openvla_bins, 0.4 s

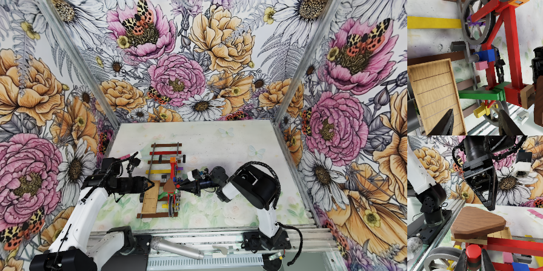R -108 232 750, -98 13 -16, -20 -76 62, 14. L -251 227 756, 60 24 77, 80 -23 -56, 47. Camera 885, 0 -63 -77

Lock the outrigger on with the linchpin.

123 128 126 128 128 128 0 128 128 128 128 128 128 130
